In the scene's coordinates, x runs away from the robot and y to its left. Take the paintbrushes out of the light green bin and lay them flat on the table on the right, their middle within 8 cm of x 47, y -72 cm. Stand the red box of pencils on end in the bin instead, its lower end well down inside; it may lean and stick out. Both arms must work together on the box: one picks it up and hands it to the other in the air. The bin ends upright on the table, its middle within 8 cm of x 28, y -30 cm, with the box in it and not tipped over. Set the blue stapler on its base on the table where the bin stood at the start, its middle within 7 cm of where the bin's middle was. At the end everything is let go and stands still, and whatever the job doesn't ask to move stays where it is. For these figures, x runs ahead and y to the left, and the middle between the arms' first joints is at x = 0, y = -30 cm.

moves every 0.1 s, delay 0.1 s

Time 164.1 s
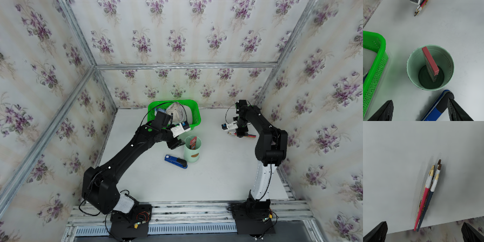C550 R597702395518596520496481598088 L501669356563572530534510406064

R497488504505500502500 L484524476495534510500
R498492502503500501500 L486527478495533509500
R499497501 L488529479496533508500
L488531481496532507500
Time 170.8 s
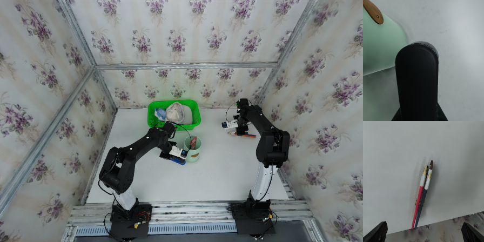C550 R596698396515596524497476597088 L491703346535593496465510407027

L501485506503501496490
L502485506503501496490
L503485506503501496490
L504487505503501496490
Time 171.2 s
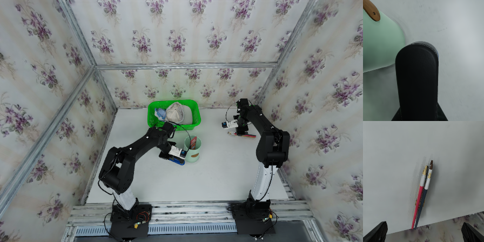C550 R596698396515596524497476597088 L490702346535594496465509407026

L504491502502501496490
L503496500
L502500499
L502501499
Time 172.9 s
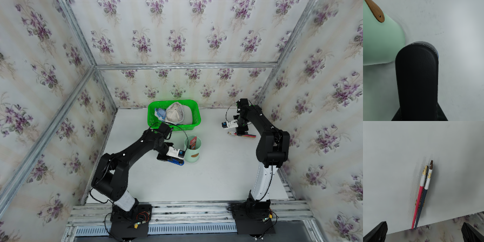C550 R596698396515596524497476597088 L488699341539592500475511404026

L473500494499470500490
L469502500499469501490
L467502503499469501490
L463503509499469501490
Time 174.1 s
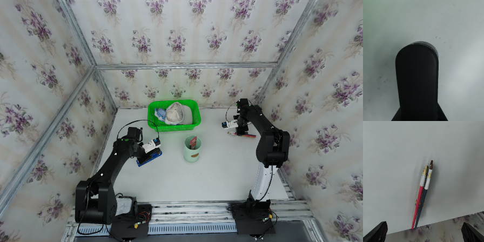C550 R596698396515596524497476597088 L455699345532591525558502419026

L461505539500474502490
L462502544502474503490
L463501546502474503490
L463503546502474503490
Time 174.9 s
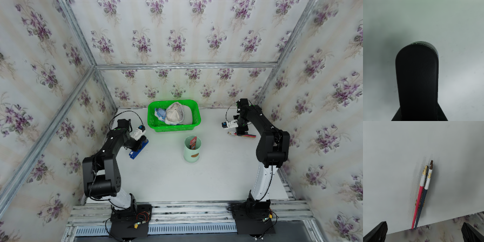C550 R596698396515596524497476597088 L435704365519593531589496455026

L467507548502476504490
L469511548502479504490
L471514548502481504490
L476516543502486504490
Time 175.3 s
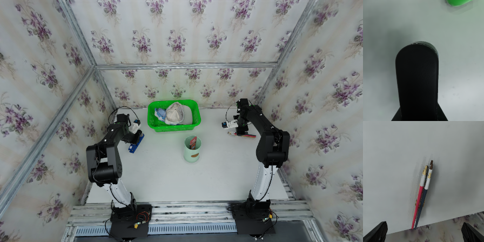C550 R596698396515596524497476597088 L428707377513594533596496474026

L479518538502489505490
L483517533502493505490
L485515531503495505490
L486515530503496505490
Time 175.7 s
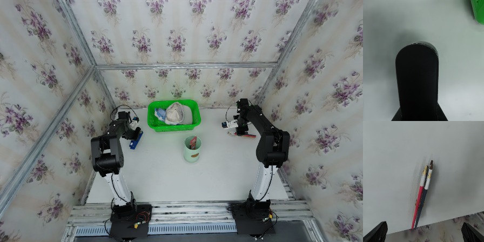C550 R596698396515596524497476597088 L424713387511594532598495481026

L487515529503496505490
L487515529503497505490
L488515527503497505490
L489510521503497505490
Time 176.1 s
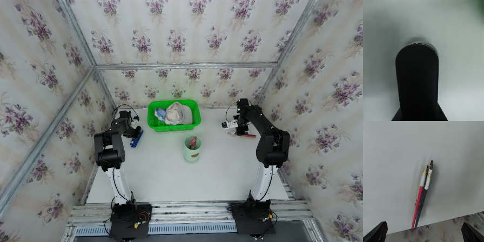C550 R596698396515596524497476597088 L423718392511594532598495482026

L490506516503497505490
L491505511502497505532
L491504510502497505532
L491505509502497505521
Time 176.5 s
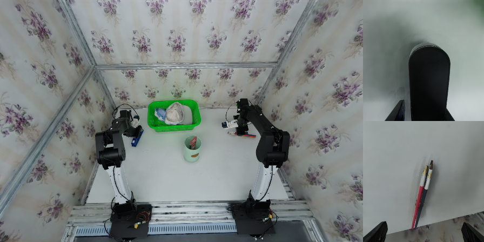C550 R596698396515596524497476597088 L423718395510593534598495482047

L492507506500497505500
L494509503499498504500
L496508501499499503500
L498506499
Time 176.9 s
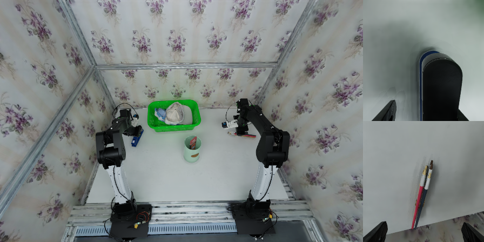C550 R596698396515596524497476597088 L421718397507593536599499484057

L499491494
L499478489
L500458480499500500530
L501438472500500500530
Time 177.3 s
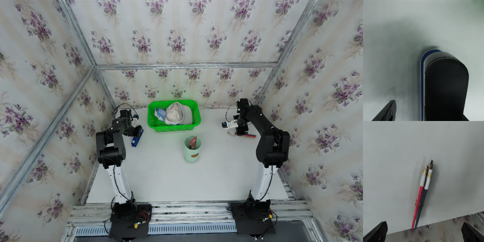C550 R596698396515596524497476597088 L420718396506594534599500485064

L501432472501500500516
L500438474
L500462481
L500483484
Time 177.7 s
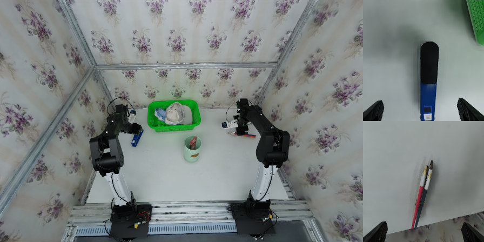C550 R596698396515596524497476597088 L421701391505593537599501485087

L500493487497501499500
L500493490
L499492492
L499492493
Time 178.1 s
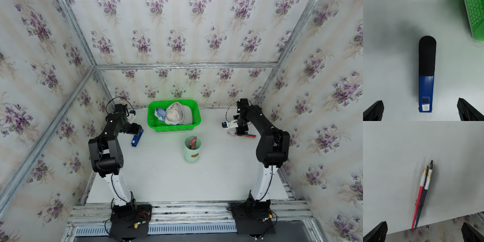C550 R596698396515596524497476597088 L421700389505594535599500485087

L499491495
L501492497
L502493499
L502496500
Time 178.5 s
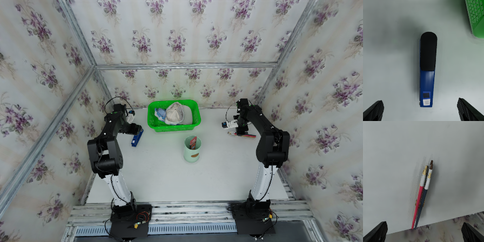C550 R596698396515596524497476597088 L420698388505594534599500486087

hold
hold
hold
hold
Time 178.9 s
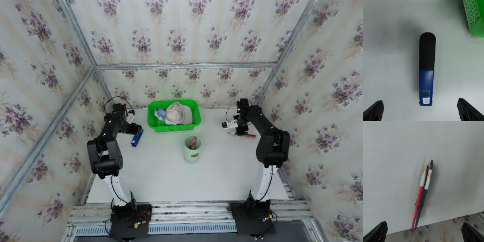C550 R596698396515596524497476597088 L421698388505594535599500485087

hold
hold
hold
hold
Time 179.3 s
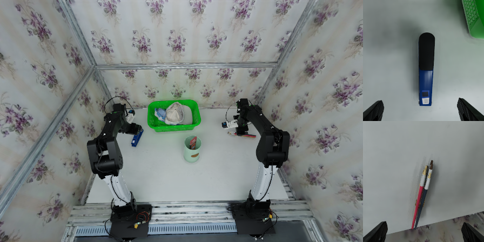C550 R596698396515596524497476597088 L421698388506594535599500485087

hold
hold
hold
hold
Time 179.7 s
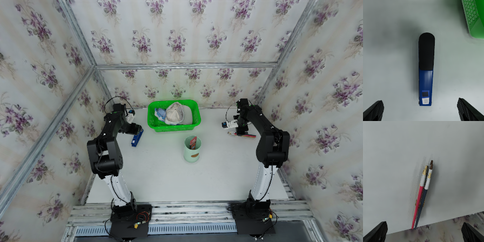C550 R596698396515596524497476597088 L421698388506594535599500485087

hold
hold
hold
hold
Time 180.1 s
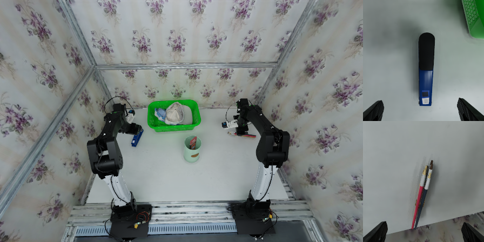C550 R596698396515596524497476597088 L421698388506594535599500485087

done
